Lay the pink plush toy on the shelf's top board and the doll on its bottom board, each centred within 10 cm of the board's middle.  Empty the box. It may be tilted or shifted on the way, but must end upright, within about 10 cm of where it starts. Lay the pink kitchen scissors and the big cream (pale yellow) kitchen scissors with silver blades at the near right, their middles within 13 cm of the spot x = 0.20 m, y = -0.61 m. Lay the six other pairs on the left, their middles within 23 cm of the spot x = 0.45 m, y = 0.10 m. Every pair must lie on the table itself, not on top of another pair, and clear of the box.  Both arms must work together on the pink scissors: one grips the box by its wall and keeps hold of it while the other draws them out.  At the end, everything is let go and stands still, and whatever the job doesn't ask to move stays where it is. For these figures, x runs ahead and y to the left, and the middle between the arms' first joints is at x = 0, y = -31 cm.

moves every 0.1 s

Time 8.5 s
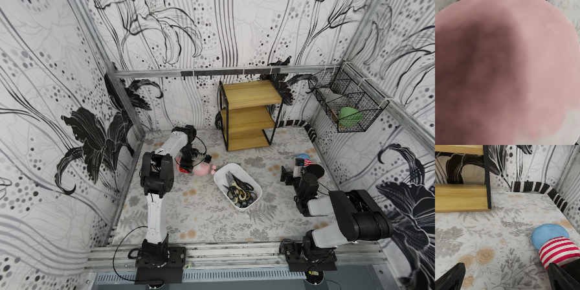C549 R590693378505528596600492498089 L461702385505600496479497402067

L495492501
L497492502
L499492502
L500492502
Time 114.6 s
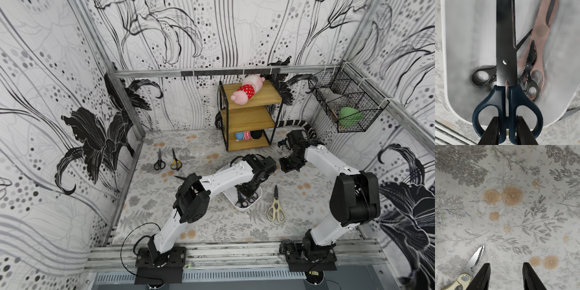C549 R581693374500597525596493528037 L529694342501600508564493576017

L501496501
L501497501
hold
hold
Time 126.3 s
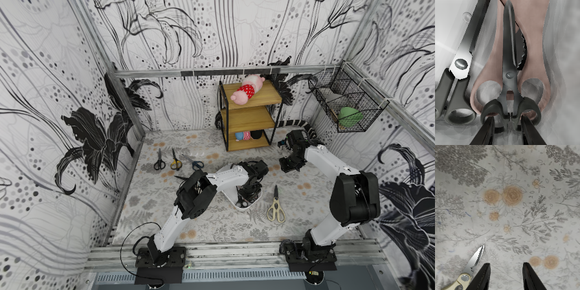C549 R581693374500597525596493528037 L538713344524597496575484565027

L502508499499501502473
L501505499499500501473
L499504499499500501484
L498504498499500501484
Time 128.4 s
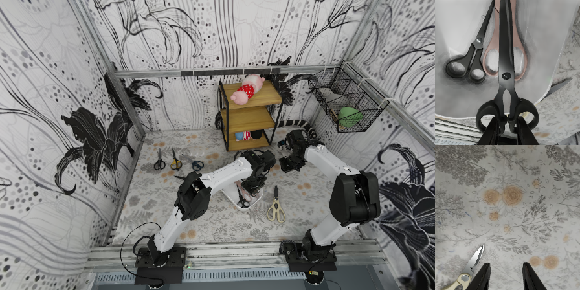C549 R581693374500597525596493528037 L539694344520598499576485564017

hold
L500502500
L500502500
L500502500
L500502500
L500502500
L500502500
L501502500
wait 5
L485500501499503500490
L471499503499506500490
L459496503499509500490
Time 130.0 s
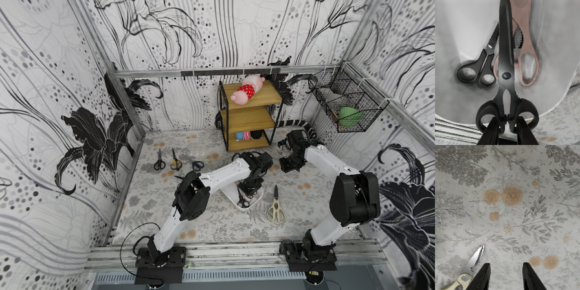C549 R581693374500597525596493528037 L535696343517599497577489563017

L471489507500507497490
L472485508501509496490
L471489504501511496490
L461493501500512498490
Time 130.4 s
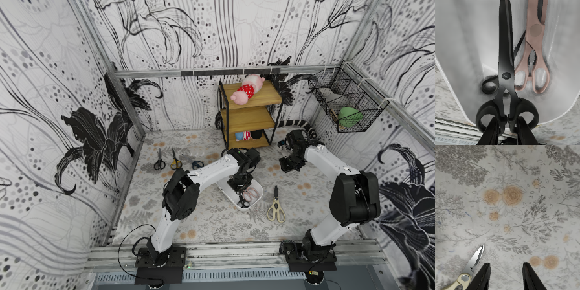C549 R581693374500597525596493528037 L522694345516599495581490558017

L471493503500509498490
L472492505501510497490
L469495503500511497490
L459497501499511498490
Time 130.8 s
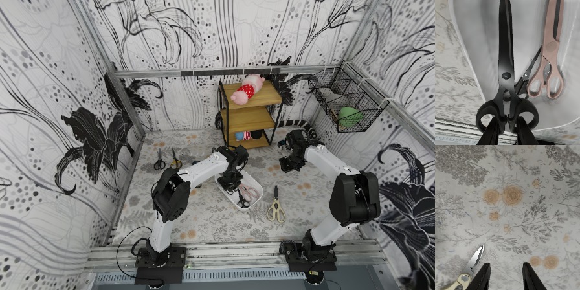C549 R581693374500597525596493528037 L511694347516598493585490553017

L470495503500509498490
L471495503501509498490
L468498501500511498490
L460501499499511499490
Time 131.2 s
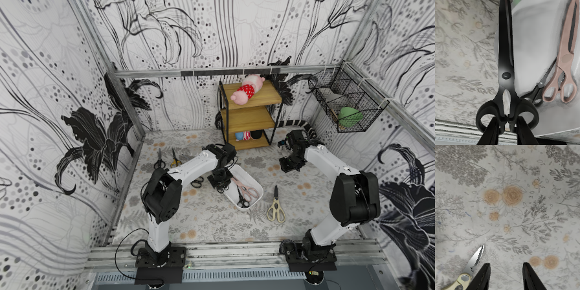C549 R581693374500597525596493528037 L500694349515598491588491547017

L469499502500508498490
L470500501500509498490
L468502500500510498490
L461505500500510499490
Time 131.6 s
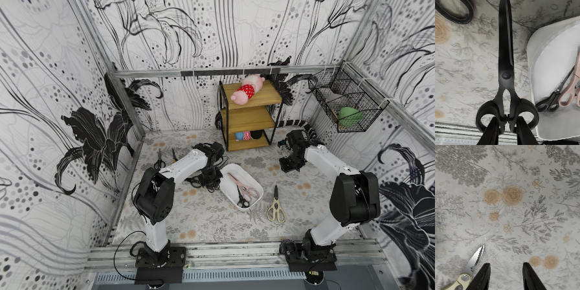C549 R581693374500597525596493528037 L488695350515598489590491543017

L469502502501508498490
L470502502501508498490
L468503502502510498490
L461505502501510499490
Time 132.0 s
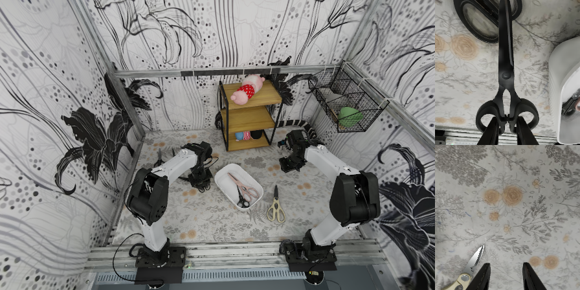C549 R581693374500597525596493528037 L477697351514598487592492539017

L470503503501508499490
L470503503502509499490
L466504502501510499490
L458506502501510500490
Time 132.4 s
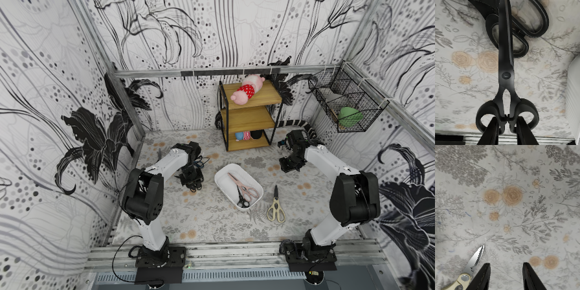C549 R581693374500597525596493528037 L467699352515598486593491534017

L467503503501508500490
L468504501501509500490
L466505500501510500490
L458507500500510500490
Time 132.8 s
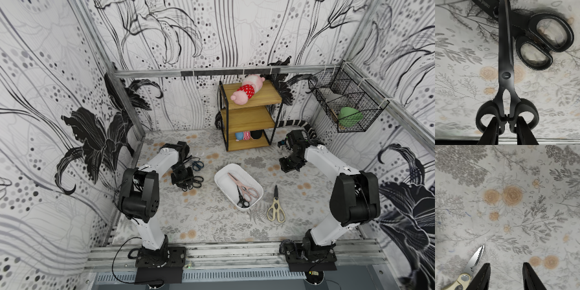C549 R581693374500597525596493528037 L456700354514598486595490530017

L466506500500508501490
L467506500500509501490
L465509499499510501490
L458511499498510500490
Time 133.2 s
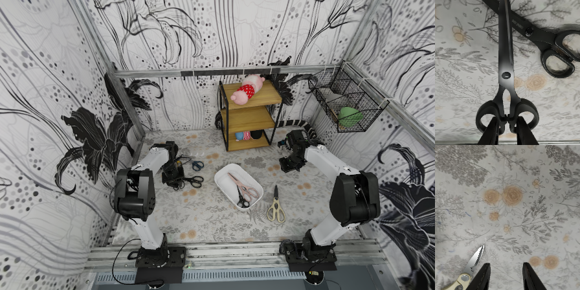C549 R581693374500597525596493528037 L445701356513598488596490525017

L466511499497508501490
L467512499497509501490
L466511501498510500490
L459510503499510500490
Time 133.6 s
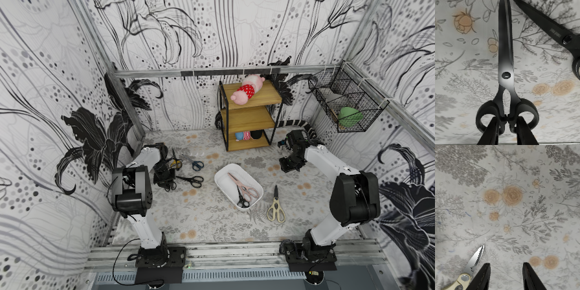C549 R581693374500597525596493528037 L434704356512598485597491521017

L466508503499508500490
L467508504499509500490
L467508504499510500490
L465509505499510500490
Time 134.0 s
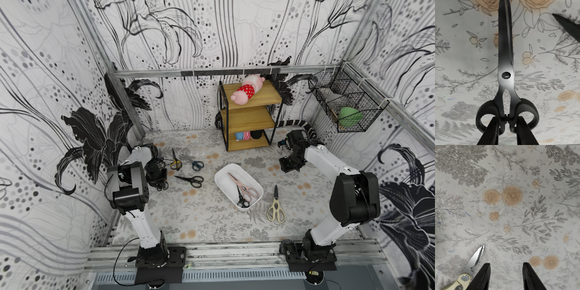C549 R581693374500597525596493528037 L423706357511598484598492516017

L469508502499508500490
L479513501499507500490
L487516502499506500490
L490519503500505500490
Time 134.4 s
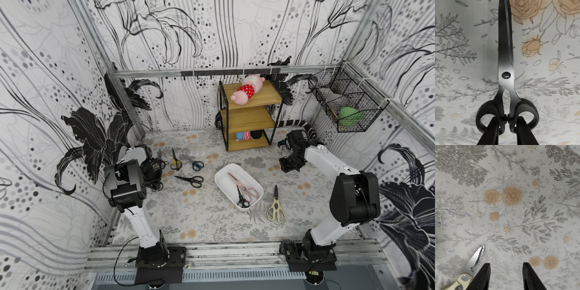C549 R581693374500597525596493528037 L417709358509598483599492511017

L491518502500504500490
L493516501
L495516499
L497517498
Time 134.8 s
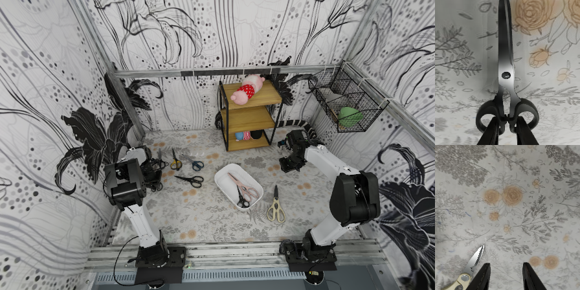C549 R581693374500597525596493528037 L415712359508598484599493509017

L497517497
L498517497
L498515497
L498512497
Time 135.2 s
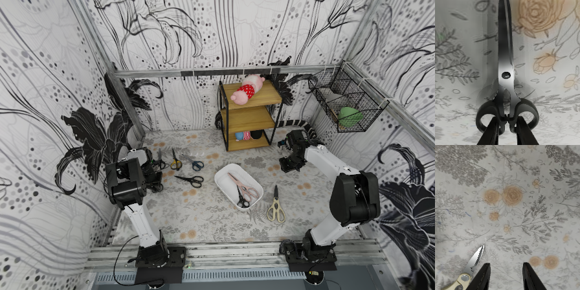C549 R581693374500597525596493528037 L415715359508598484599493509017

L498509497
L498508497
L498508497
L498508496
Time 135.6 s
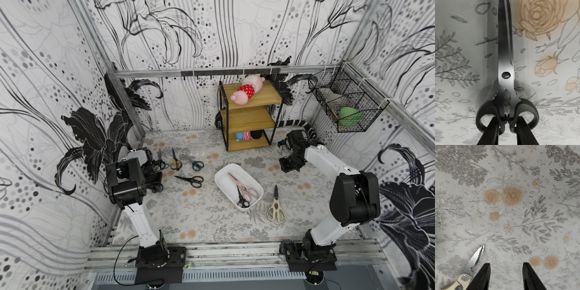C549 R581693374500597525596493528037 L415715359508598484599493509017

L499507496
L500504497
L500501499
hold
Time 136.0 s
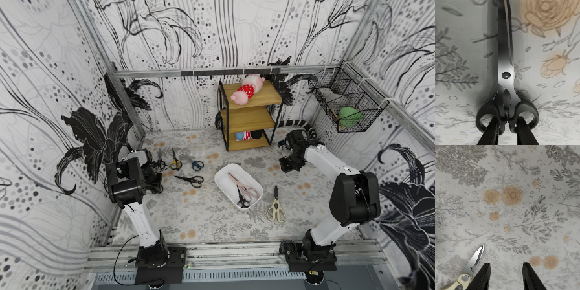C549 R581693374500597525596493528037 L414717358509598483599492508017

hold
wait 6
L500500500500499500514
L500500500500499500508
L500500500500500500506
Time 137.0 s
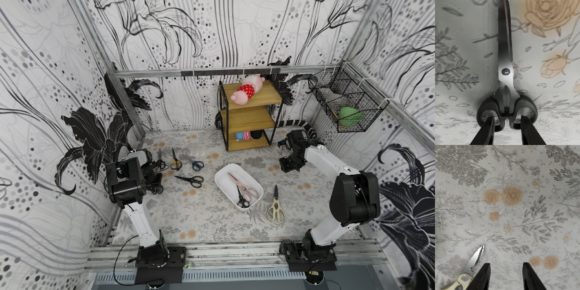C549 R581693374500597525596493528037 L414717358509598483599492508026

hold
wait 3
L500489501
L499478502
L501468503
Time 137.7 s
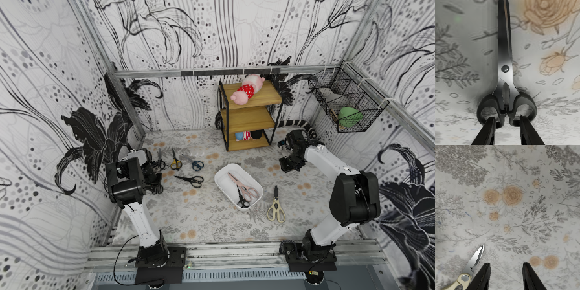C549 R581693374500597525596493528037 L414715358509598482599492508025

L504461505
L519464504502500499500
L534468504503501498500
L540474504503501498500
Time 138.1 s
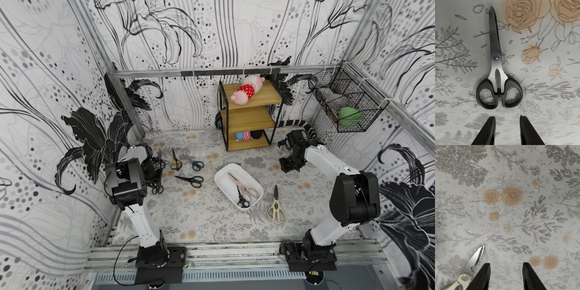C549 R581693374500597525596493528037 L418708360508598482599493507025

L546478506504501497500
L548482505504499497500
L549483504504498497500
R486501495500497500500 L551483505505498496500
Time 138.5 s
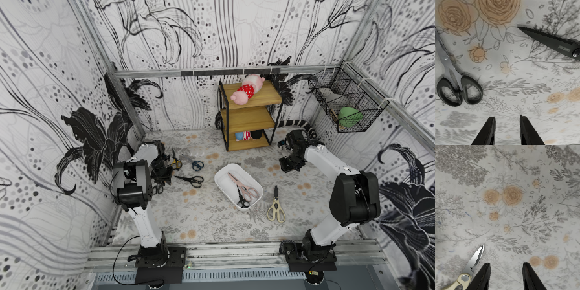C549 R581693374500597525596493528037 L432705361509598484600492504025

R472502490500494499500 L550482506505498496500
R462503486499493499500 L549483506506498496500
R458502483499493499500 L549483507506498496500
R462501484500494499500 L550482508507498496500
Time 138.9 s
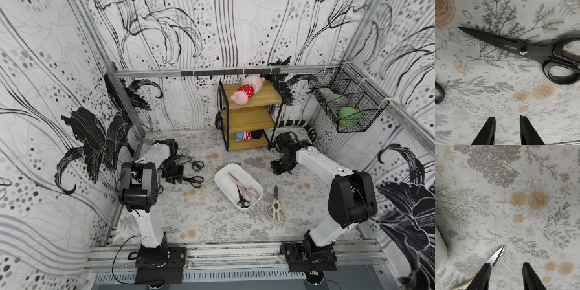C549 R568694371497597523592494539037 L446703361510598486599490503025

R465501483500495498500 L549482510507498496500
R465502482500495498500 L550481512508498495500
R464501483500495498500 L550479515509498495500
R465502483500495498500 L550479515509498495500
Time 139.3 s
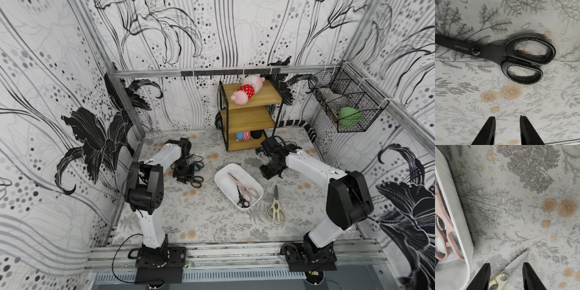C549 R555695366495597523588493547037 L460702362512599488599488501025

R465503483500495498500 L551479515508498495500
R465503484499495497500 L551481514507498495500
R467504486499495497500 L548483513506498495500
R477502492500498498500 L536489509504498496500
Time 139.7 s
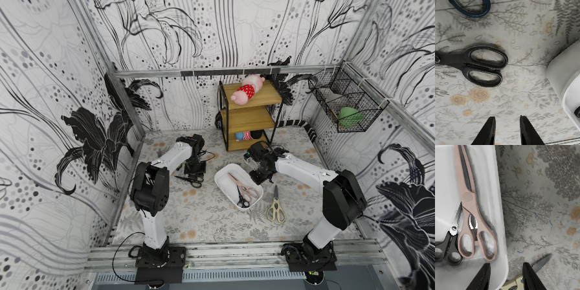C549 R542696361494598521583493555037 L474697364514599494599486500025

R483500492501499499500 L531492507503498496500
R487499491502499500500 L527492507503498497500
R486499490503498500500 L528491508504499496500
R487499490503498500500 L527491507504500496500
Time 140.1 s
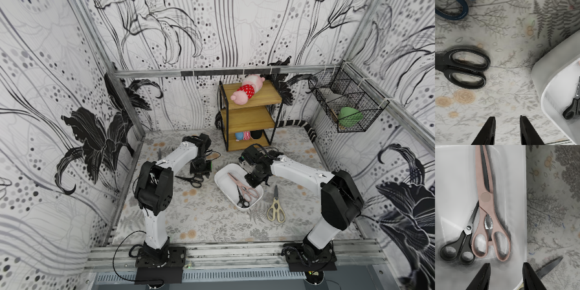C549 R537696357494598521581493558037 L480697365515599495599485501025

R491499492503499500500 L523492506503500496500
R493499494503500500500 L521492507503500497500
R494498495504500501500 L520492506503500497500
R494498495504500501500 L519492505503500497500
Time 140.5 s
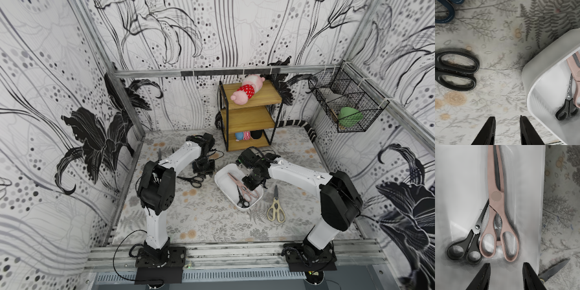C549 R535697355493598521580492560037 L484696366516599496599484501025

R494497495504500501500 L519492505503500497500
R494495497504500501500 L518493505503500497500
R496495499504500501500 L515493505503501497500
R499495500503501501500 L512494504502501497500
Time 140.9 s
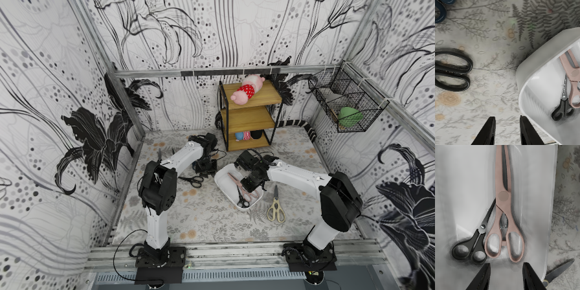C549 R533698354493597522579492561037 L486696366516599497599484501025

R500495501503501501500 L510493505502501497500
R500495501503501501500 L510494504502501497500
R500495501503501501500 L510494503502501497500
R500495501503501501500 L509493503502501498500
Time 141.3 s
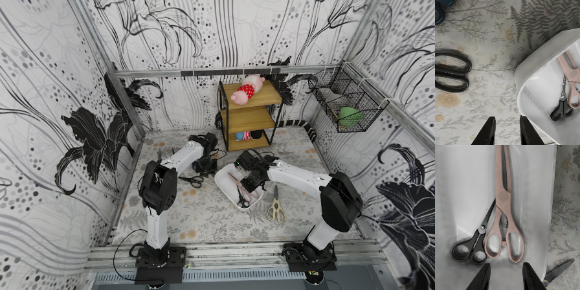C549 R533697354493597522579492561037 L487695366517598497599483500025

R500496501 L509494503502500498500
R500498501 L507496502
L503499500
hold
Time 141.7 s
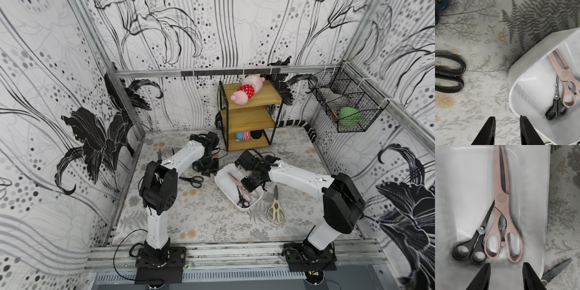C549 R533696354492597525580491560037 L489694367519598498598481500025

hold
hold
R502515497496499496500 L502509500
R504530495493499492500 L504518500
R505541494490499489500 L505525499
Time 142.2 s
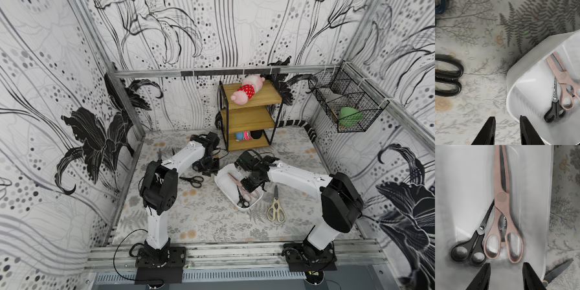C549 R533699354495597522579491560037 L490696367519598500598481500025

R508551492487499487500 L504529497
R509551491487499487500 L503527498
R508540493490499489500 L503523499
R507530494492499492500 L502521499
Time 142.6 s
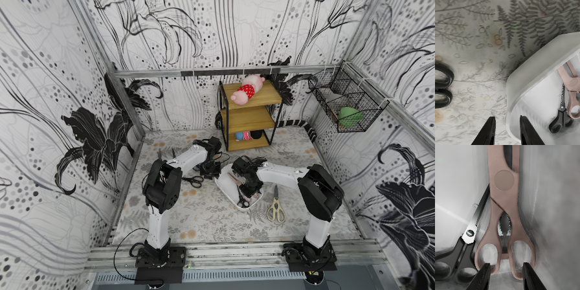C549 R535713351505599511578489562037 L491703367519598499598481500025

R505522496494499494500 L501515499
R504519498494499495500 L500511498
R504516498495499495500 L499507498
R503511498496499496500 L498506496
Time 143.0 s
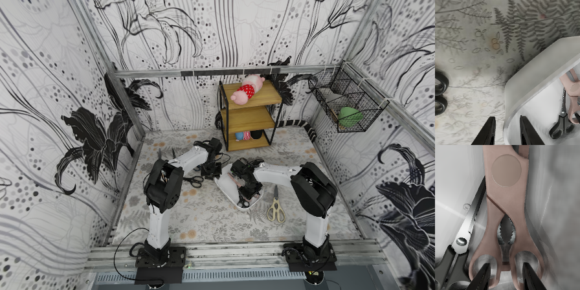C549 R536717350509599507578489562037 L492704368520598500598480500025

R502506500497499498500 L497506495499500501476
R502504500498499498500 L497506495498500501476
R502504500498499498500 L498505496499500501491
R502504500498499498500 L498504496499500501493
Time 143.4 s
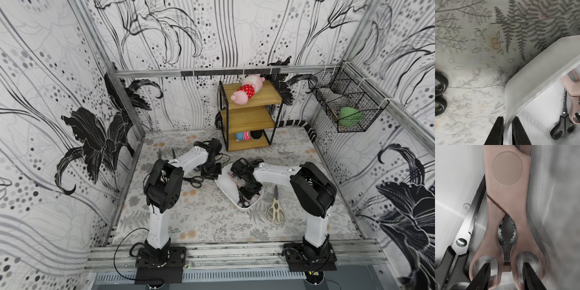C549 R536717350509599507577489562037 L492705367520598500598480500008

R502504500498500498500 L498504496499500501493
R501503501 L497504495498500501493
L497504495
L497504495
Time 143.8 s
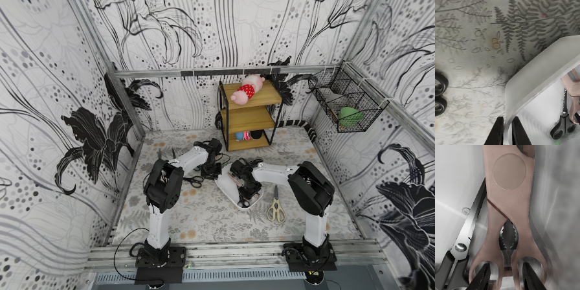C549 R536718351510599506577488562037 L492705367520598500598480500008

R501501499499500500464 L498504496
R501501499499500500464 L498504496
R500500499499500500480 L498504496
R499500498499500500480 L498504496
R499500498499500500480 L498504496
R499489498 L498504496
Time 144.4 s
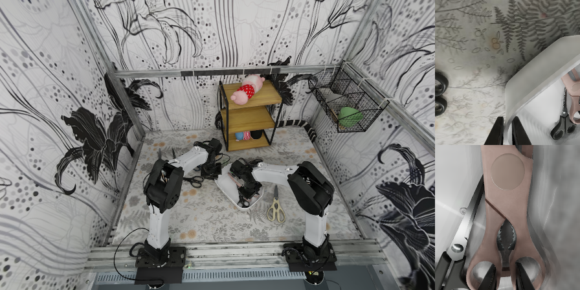C549 R536718351511599507577488563021 L492705367520598500598480500008

R500477499 L498504496
R500464499 L498504496
R499457499 L498504496
R500456498 L498504496
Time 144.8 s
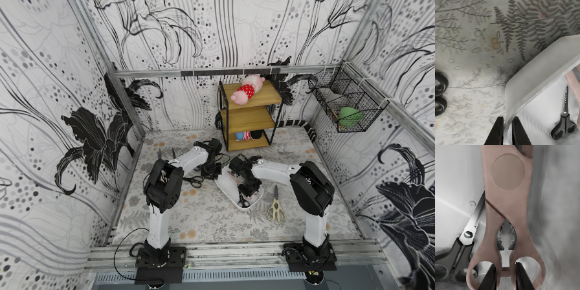C549 R535712351512599504577488563021 L492705367520598500598480500008

R501457498 L498504496
R502463497 L498504496
R502468497 L498504496
R502472497 L498504496
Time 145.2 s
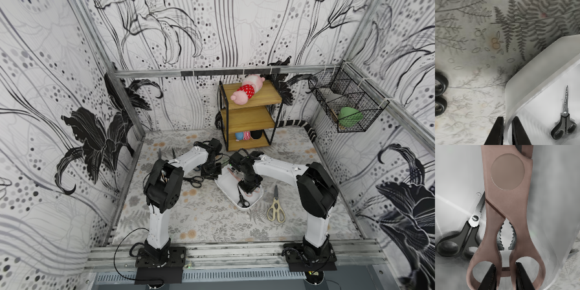C549 R536704351512599504577488563021 L492705367520598500598480500008

R501474498 L498504496
R501475499502500503490 L498504496
R500475500502500503490 L498504496
R500475500503500503490 L498504496
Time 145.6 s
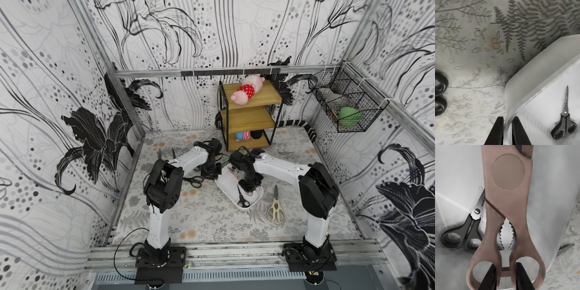C549 R536701350513599503576488563021 L492705367520598500598480500008

R499476501503500503490 L498504496
R500479500503500503490 L498504496
R500482500503500503490 L498504496
R500484500503500503490 L498504496
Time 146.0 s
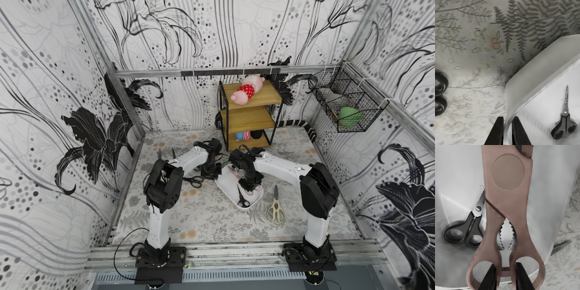C549 R536699350513599502576488563021 L492705367520598500598480500008

R500484501503500504490 L498504496
R499484501504500504490 L498504496
R499486502504500503490 L498504496
R499492502502500502490 L498504496
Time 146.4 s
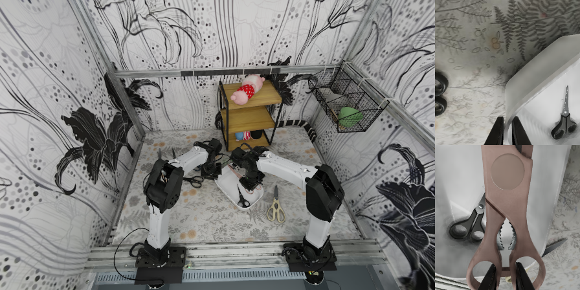C549 R536695350510599505577489563021 L492705367520598500598480500008

L498504496
R500502501 L498504496
R501503500 L498504496
R501503500 L498504496
R501502500 L498504496
R500503500 L498504496
R500502500 L498504496
R500502500 L498504496
R500502500 L498504496
R500502500 L498504497
R500502500 L498504496
R500502500 L498504496
R500502500 L498504496
R500502500 L498504496
R500502500 L498504496
R500502500 L498504496
L498504496
L498504496
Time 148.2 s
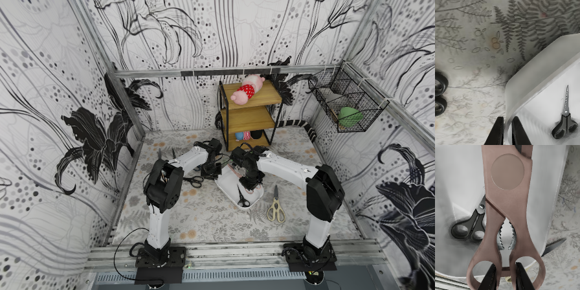C549 R535695350510599505577489563021 L492705367520598500598480500008

L498504497
L498504497
R514499495500505501490 L498504496
R528498489499510502490 L498504496
R541496483499514502490 L498504496
R531489486501512503490 L498504496
